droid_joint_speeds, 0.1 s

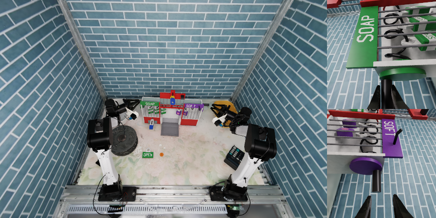R joints -17 111 56 60 -70 -89, 463 -277 214, 59 81 3, -7 1 100, 32. L joints 10 123 72 55 69 89, 517 229 205, 50 -86 3, 6 0 -100, 16. Camera -126 60 893, 64 -1 -77, 0 -100 1

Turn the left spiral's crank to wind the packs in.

[0.01, 0.11, 0.13, 0.05, 0.02, 0.05, 0.66, 0.00, 0.00, 0.01, -0.01, 0.00, 0.00, 0.88]
